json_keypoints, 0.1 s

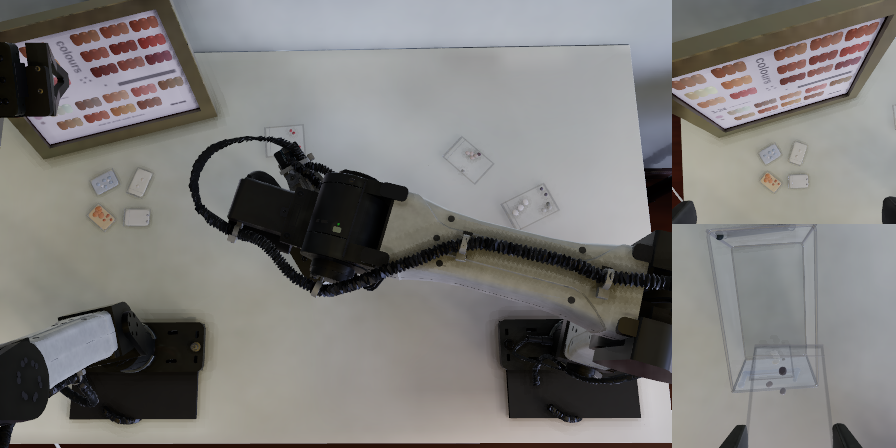R 126 17 163, 17 5 -99, 50 -86 4, 43. L 278 350 296, 44 -3 -90, -3 -100 1, 93. Camera 2 0 851, 20 2 -98, -1 -100 -3
{"right": {"points": [106.0, 11.6, 280.9, 110.3, 44.1, 161.3, 141.6, -10.0, 164.1]}, "left": {"points": [225.3, 353.5, 403.5, 275.9, 293.8, 296.5, 279.6, 406.6, 294.8]}}

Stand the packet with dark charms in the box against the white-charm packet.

{"right": {"points": [120.0, 27.9, 276.7, 104.2, 49.3, 156.5, 135.0, 3.3, 157.0]}, "left": {"points": [225.2, 353.5, 403.3, 275.7, 293.3, 296.2, 279.5, 407.0, 294.5]}}
